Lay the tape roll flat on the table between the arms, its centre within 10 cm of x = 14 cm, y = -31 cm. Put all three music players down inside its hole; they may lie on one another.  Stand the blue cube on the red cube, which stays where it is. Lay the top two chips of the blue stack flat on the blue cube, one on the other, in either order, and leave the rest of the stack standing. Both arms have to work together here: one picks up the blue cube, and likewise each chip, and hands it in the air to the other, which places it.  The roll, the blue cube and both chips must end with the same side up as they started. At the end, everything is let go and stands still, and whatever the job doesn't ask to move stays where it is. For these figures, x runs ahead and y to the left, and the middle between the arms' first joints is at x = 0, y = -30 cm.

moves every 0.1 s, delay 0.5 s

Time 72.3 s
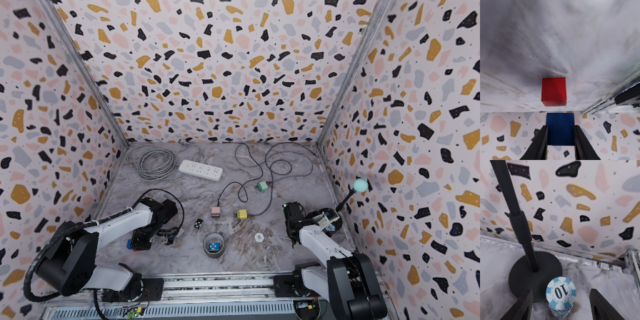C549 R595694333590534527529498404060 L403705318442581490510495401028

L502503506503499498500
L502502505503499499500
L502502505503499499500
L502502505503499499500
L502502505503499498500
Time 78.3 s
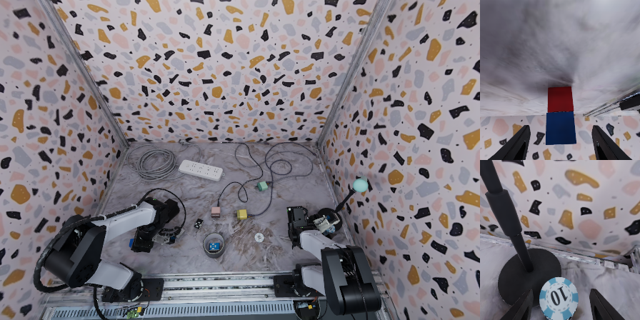C549 R598701334590534526529498404060 L403708320442581490509495401065

R499502502 L525503499506479486495
R499502502 L528506503507479485495
R499502502 L532505507508478484491
L535505511509478484491
L537504513509478483494
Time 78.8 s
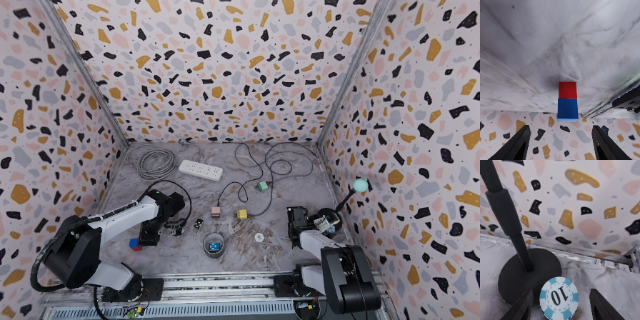C549 R598701334590534526529498404060 L412701323449586492516501401065

L538503514509478482500
L538503514510478482500
L537503515510478482500
L536504516510478482500
L533504517509480483500
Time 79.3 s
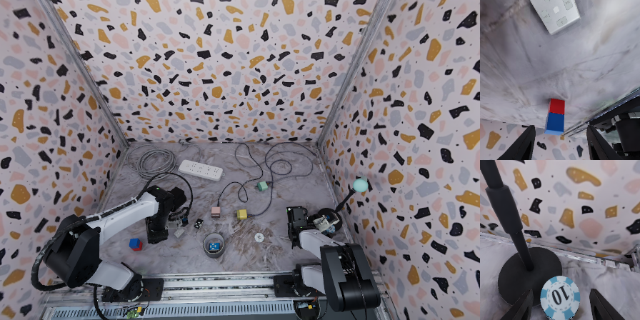C549 R598702334590534526529498404060 L420701324465593489540504409054

L530503517509483485500
L525504515508486487500
L522505513507489489500
L519505511506491491500
L515508507504494493500
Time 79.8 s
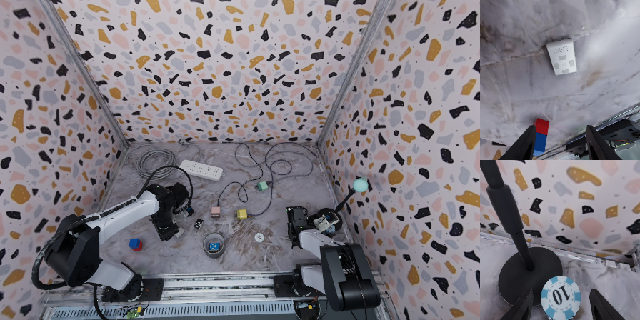C549 R598702334590535527529498404060 L431703327485598491563503422053

L511510505503496495500
L508512504502497496500
L507512504502498496500
L507510504502499497500
L506507503502499497500
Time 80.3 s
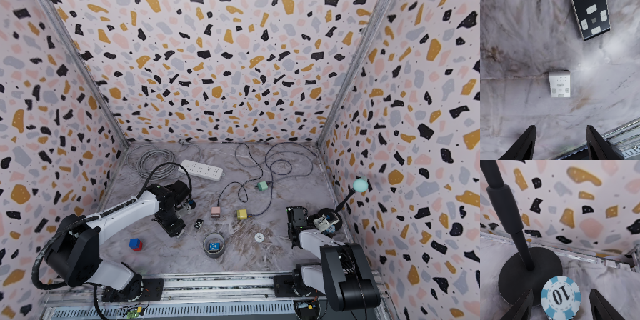C549 R598702334590535527529498404060 L437704331497600496575500433053

L506505504502500497500
L505505503
L505504502
L504504502
L504504502
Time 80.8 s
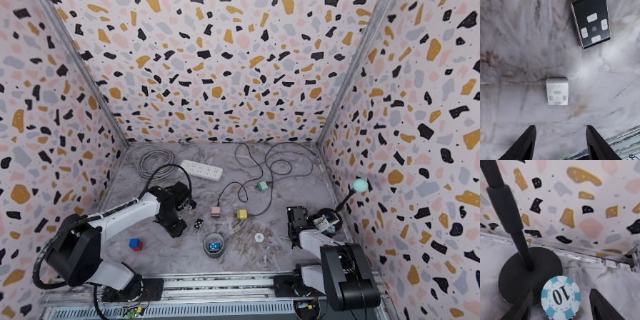C549 R598702334590535527529498404060 L438706331499600497576499435053

L504504502
L504504502
L504504502
L504503502
L503502503
L502501502
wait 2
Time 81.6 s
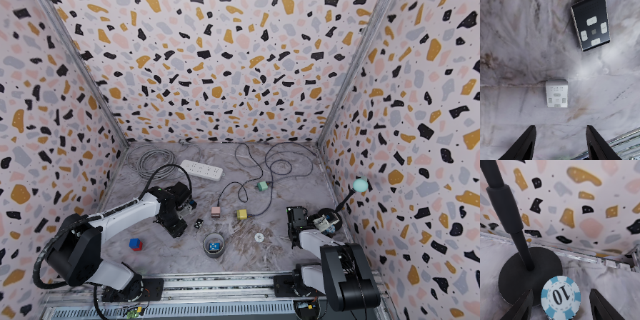C549 R598702334590535527529498404060 L438707331500600497576498435053

hold
L501508504
L501514508
L500514508
L500514507
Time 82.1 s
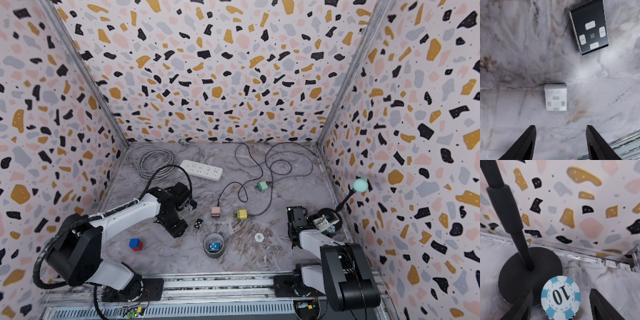C549 R598702334590535527529498404060 L439707332501600498576498435053

L500512506
L499512505
L499511504
L499510504
L499509504
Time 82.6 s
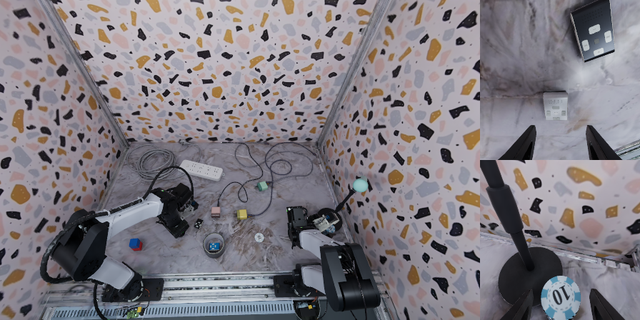C549 R598702334590535527529498404060 L440711333501600497576498435053

L499509504
L499508503
L498507503
L498505503
L498503503
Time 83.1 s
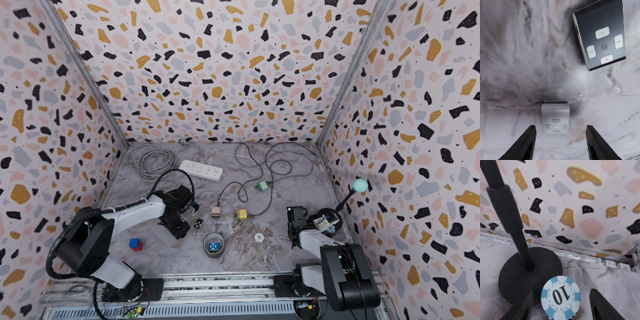C549 R598702334590535527529498404060 L440715333501600498576498434053

L498502502
L498501502
L497501501
L497501501
L497501501
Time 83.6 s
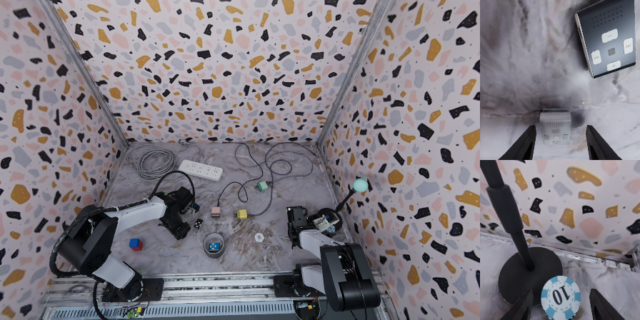C549 R598702334590535527529498404060 L440717334501600498576498434053

L497501501
L497501501
L498501501
hold
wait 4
L500500500
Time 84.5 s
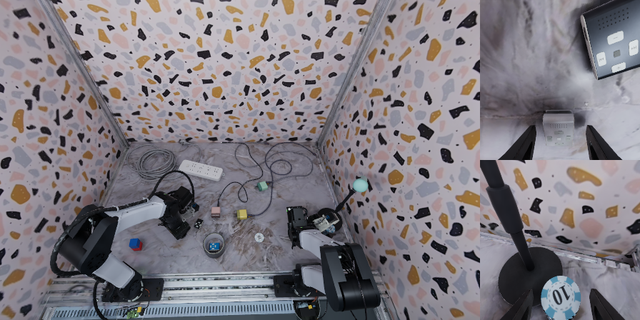C549 R598702334590535527529498404060 L439717334501600498576498435053

R500500500500500500495 L500500500500500500495
R500500500500500500495 L500500500500500500495
R500500500500500500491 L500500500500500500491
R500500500500500500491 L500500500500500500491
R500500500500500500491 L500500500500500500491
R500500500500500500491 L500500500500500500491
R500500500500500500491 L500500500500500500491
R500500500500500500491 L500500500500500500491
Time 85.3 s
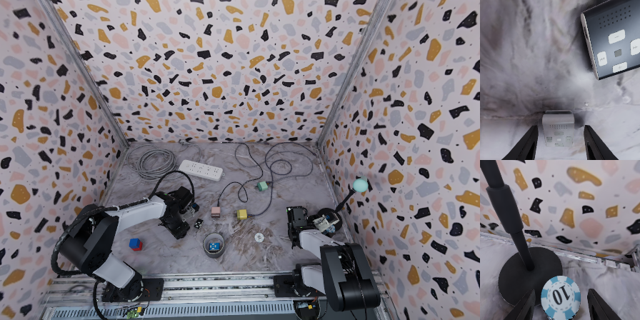C549 R598702334590535527529498404053 L439718334501600498576498435046

R500500500500500500491 L500500500500500500491
R500500500500500500491 L500500500500500500491
R500500500500500500495 L500500500500500500491
R500500500500500500495 L500500500500500500495
R500500500500500500495 L500500500500500500495
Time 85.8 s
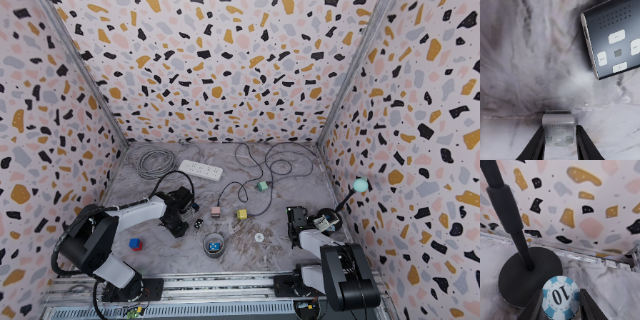C549 R598702334590535527529498404039 L439718334501600498576498435031

R500500500500500500506 L500500500500500500495
L500500500500500500506
hold
hold
R497490501 L500489500
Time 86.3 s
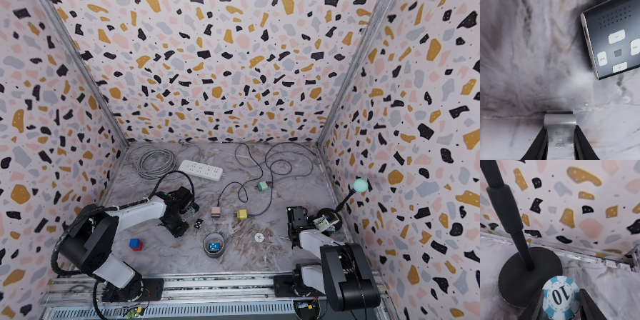C549 R598702334590535527529498404038 L439718334501600498576498435027

R495482501500498500500 L500479500
R489477506499493500500 L506466499501501500500
R483476510499489499500 L512454498502502499500
R481481510496487499500 L515452495503503498500
R480486511494485499500 L523459488501504499500
R480487511494485500500 L528467482499505500500
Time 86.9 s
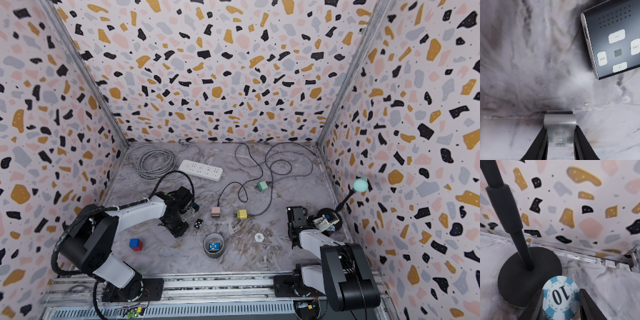C549 R598702334590535526529497404038 L439717334501600497576498435027

R479487513495484500500 L533471480499505501500
R478487514495483501500 L536477480499504500500
R478487514495483501500 L538483480498503501500
R477487515495483501500 L539489480497503501500
R482490512496487501500 L527492485
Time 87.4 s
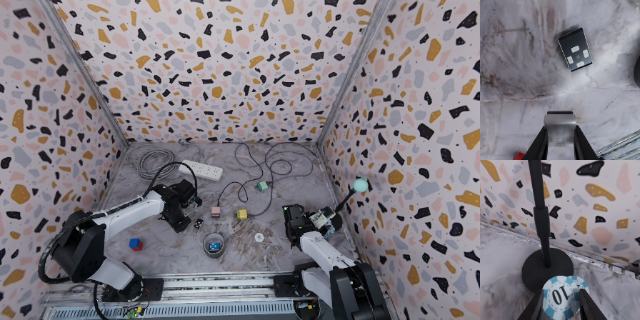C549 R592695337585535539542496410038 L445704334502600500572499431027

R481491512496487501500 L528492485499501500500
R479490512496486501500 L531491484500502501500
R475488514497483502500 L540491482500504500500
R469485516497480503500 L538500484500504501500
R465484517496477503500 L530508487500502501500
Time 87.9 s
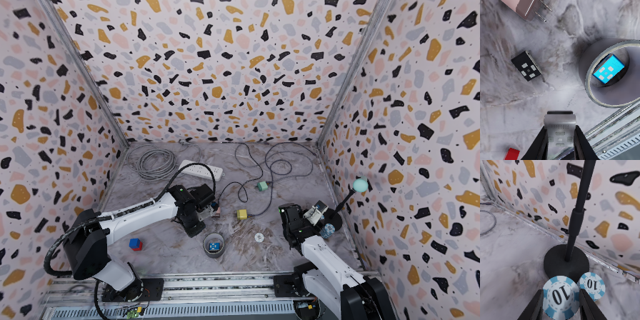C549 R584691341576538553560492420038 L461698327502600499564498424027

R459482517495475502500 L519513492
R458481516495474502500 L514513497
R456481513495473501500 L510506500
R457481511496473501500 L506503500
R456481509496473501500 L503502498
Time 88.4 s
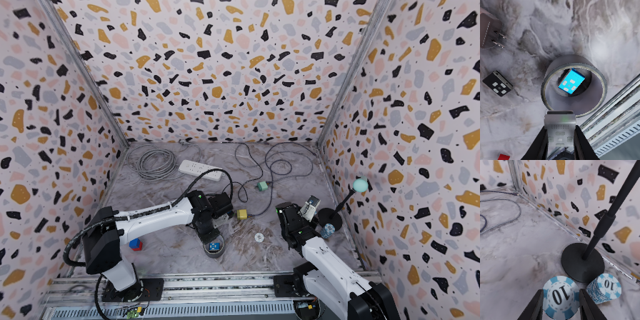C549 R575688346562543565576488436038 L475698321500600497559498419027

R456481508496473501500 L502501497
R456480507496472502500 L501501497
R457480505496472502500 L501501497
R468484503498479502500 L501501497
R469485503498480502500 L501501497
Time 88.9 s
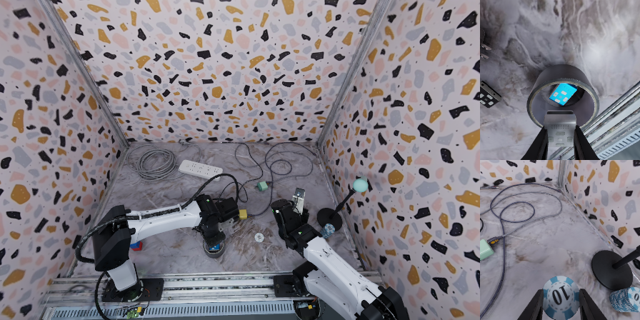C549 R560683350539549578592485464038 L477701321501600498559498419027

R471487502498482502500 L501501497
R470484503499482502500 L501500497
R475486503500486503500
R478489503500487503500
R480490502501488503500
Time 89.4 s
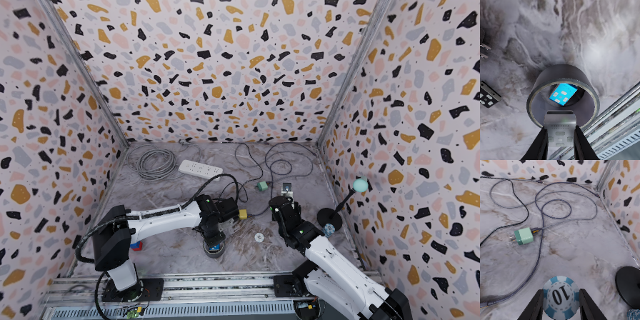C549 R548680352517555582598484491038 L477701320501600498559498420027

R481489503501488503500
R485491503502491503500
R488493504503494503500
R490495505504496503500
R492497505504497503500
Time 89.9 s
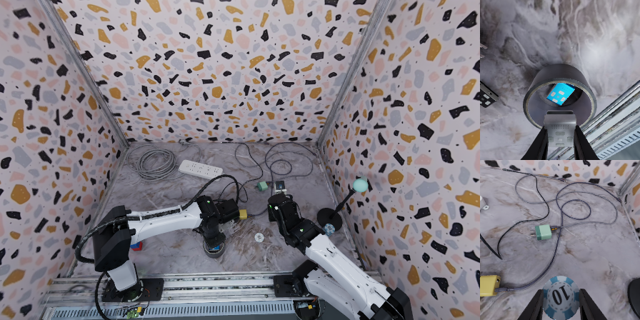C549 R542679352505558581599484505038 L478702320501600498560498420027

R493497504503498503500
R494497503503498503500
R494495503503498503500
R494495503503498503500
R494495503503498503500
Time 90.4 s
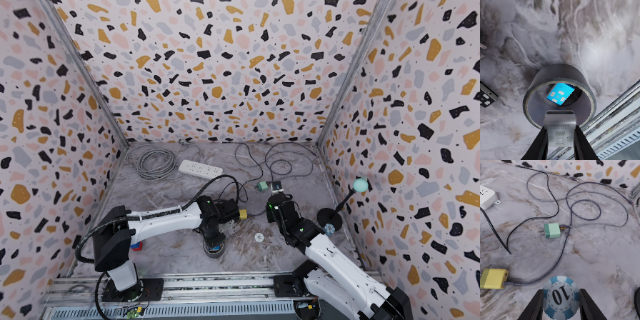C549 R539679352499559581598484513038 L478702320501600498560498420027

R494495503503498503500
R494495503503498503500
R494495503503498503500
R495495503503498503500
R495495502503498502500
R496496502502499502500
R497496502
R497496501
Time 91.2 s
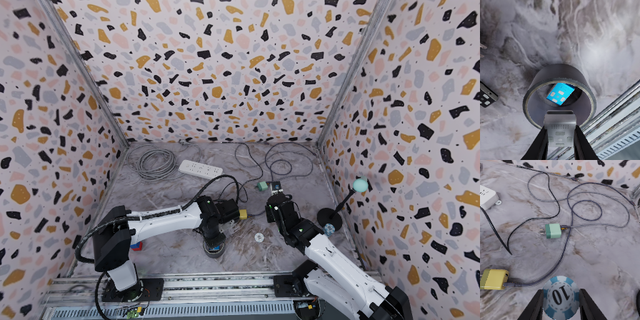C549 R539680352498559581598485513038 L478702320501600498560498420027

R497496501
R497496501
R497496501
R497496502502499502500
R497496501
R497497501
R498497501
R498497501
R498498500
R498498500
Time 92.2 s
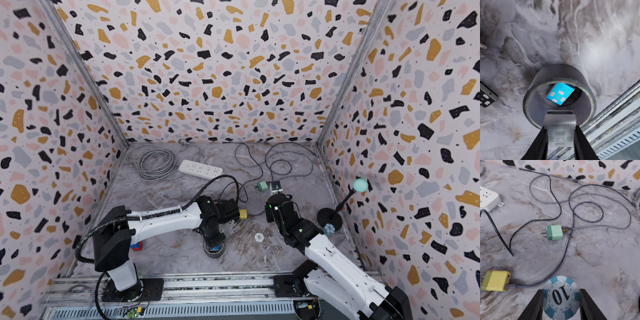C549 R538679353497558581598486514038 L478702320501600498560498420027

R498498500
R499498500
R498498500
R499498500
R499498500
R499498500
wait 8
L500510502
L501520503
L500529502
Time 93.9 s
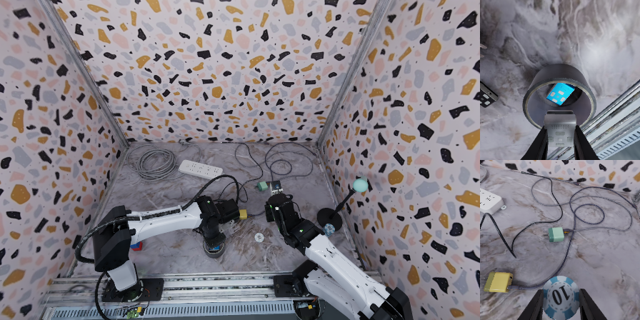C549 R538679353496557582598487514038 L478702320501600498560498420027

L497534500
L497529500
L498523501
L499516502
L498514501
L497511500500500501514
L495509499499500502508
L494507499
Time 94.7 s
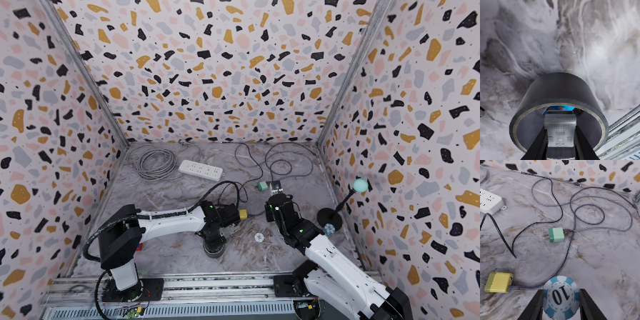C549 R538679353496557582598487514038 L478710320500600497560498420027

L494506499
L494506498
L494506498
L494505498
L494494499
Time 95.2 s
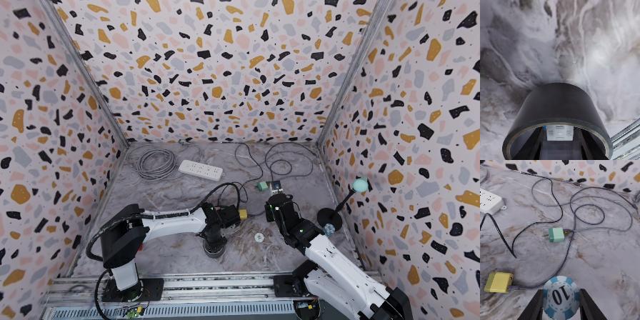C549 R538679353496557582598487514038 L479713320502600498560497420036

L494484499
L497470502498496500500
L499458505497493498500
L497460505496492497500
L496461509493486495500
L495463511490481494500
L499465514488478493500
L502467515487477492500
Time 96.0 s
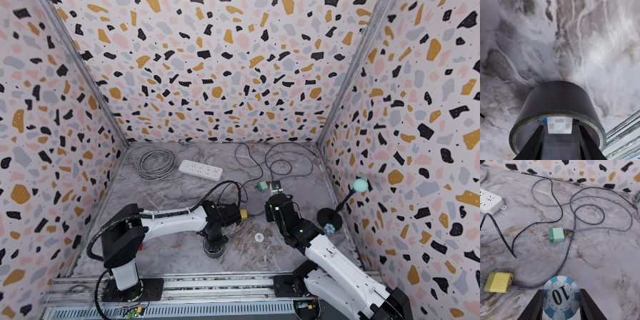C549 R538679353496557582598487514038 L480709321502600498560497420036

L503473515485477492528
L503480515483477493528
R494500501502498499500 L503484517482476493517
R489500501505497497500 L505485518482476493500
R479499501510494494500 L506484519482476492500
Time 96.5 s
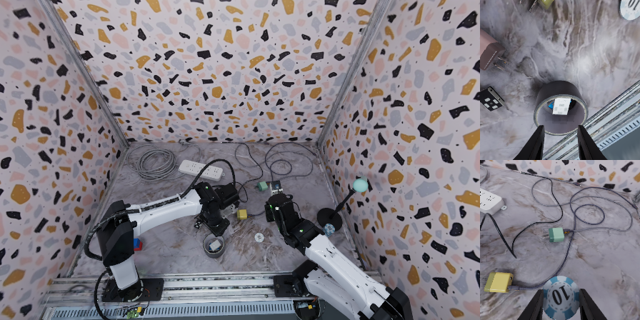C549 R538679353496557582598487514038 L483692329515599493574484435036

R473497503514493492500 L508483519483477491500
R469494504518493491500 L508482519483477491500
R468490504520494490500 L508482520482477490500
R466486502522494491500 L508481521482476490500
R465482500524495491500 L507481522481476490500
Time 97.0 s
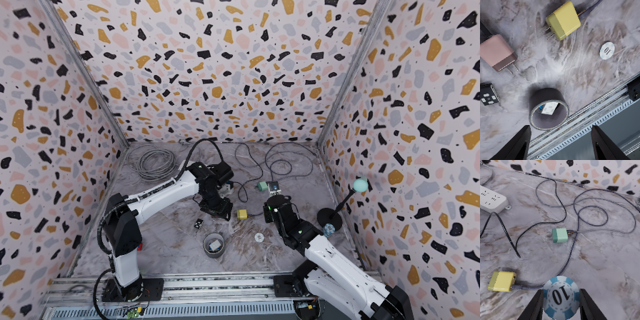C549 R535679352493555583597486518038 L486685338528595485586468460063

R465481496524495492500 L507481521481477491500
R466479494524496492500 L507482521481478491500
R479479497519499496500 L504489512484484493500
R482479496517500497500 L503495506486487495500
R485481495515500497500 L502498501488491496500
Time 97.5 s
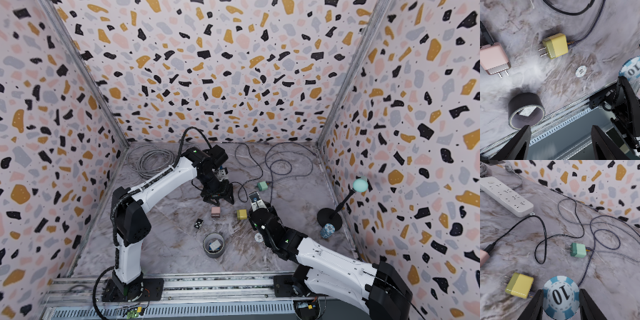C549 R520681350484541590590469531038 L490678349545587481588453492063

R482486492514499496500 L503499502490492497500
R487490494511500496500 L502500504493494497500
R490489498509501497500 L502503502495495498500
R492489500508501498500 L503505500497497498500
R492491501507501498500 L503508498497498498500
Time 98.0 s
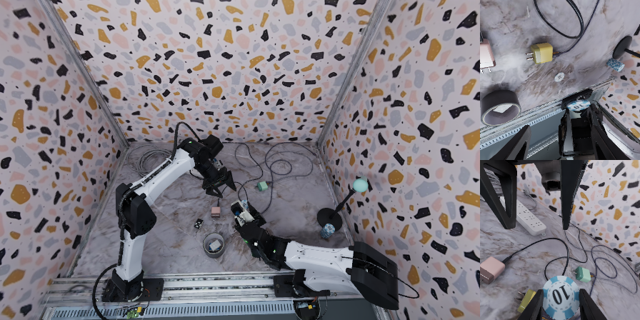C549 R506677346475520595582452532038 L492672355557579479582446519063

R492493501506501499500 L502507496497498498500
R494493503504501500500 L501502497498499498500
R495494506 L501497498500499497500
R496494508 L501493498500499497500
R496494509 L500494498
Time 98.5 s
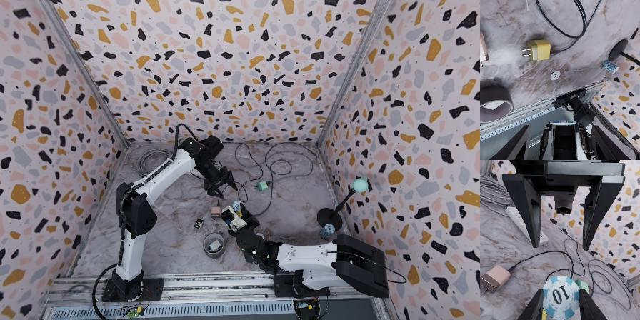C549 R501675343473512595578445529038 L493673355559578478581447526063

R496494508 L499493497
R495493506 L499493497
R495494505 L499493497
R495494505 L499493497
R495494504 L499493497
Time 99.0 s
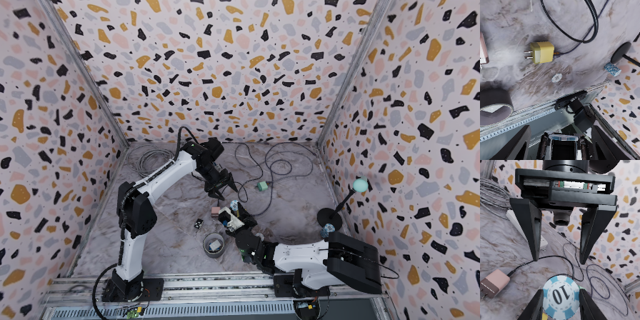C549 R499675344473510596577442528038 L493676356558578477581448528063

R496494504 L499493497
R496494504 L499493497
R496494504 L499493497
R496494504 L500495498
R496495504 L500498499
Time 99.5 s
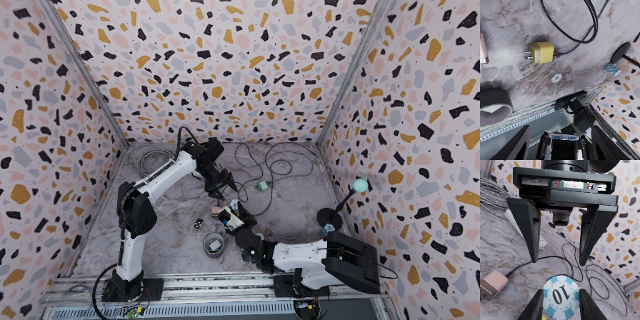C549 R499675345473509596577442527038 L494676356559578477580447528063

R496494504
R497496504
R498497503
R498497503
R497497503
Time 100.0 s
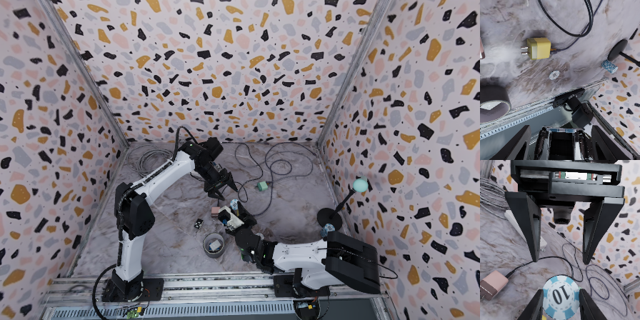C549 R498674345473509596577442527038 L494674355560576477579446528063

R497497503
R497497503
R498498503
R498498503
R498498502
R498498502
R498498502
R498498502
R499498502
